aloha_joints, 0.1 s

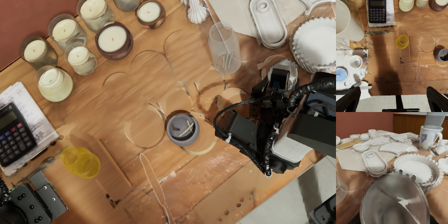R joints 29 99 20 20 72 57, 281 -249 54, 60 -75 -27, -78 -62 1, 57. L joints 11 78 99 -83 6 11, 284 257 316, 46 -2 -89, -4 -100 0, 93. Camera 6 10 919, 40 -3 -92, -55 -80 -22
[0.189, 1.367, 1.721, -1.454, 0.103, 0.200, 0.99, 0.502, 1.724, 0.350, 0.348, 1.249, 0.995, 0.61]

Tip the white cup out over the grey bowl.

[0.189, 1.367, 1.721, -1.454, 0.103, 0.200, 1.00, 0.500, 1.791, 0.343, 0.421, 1.277, 0.991, 0.18]
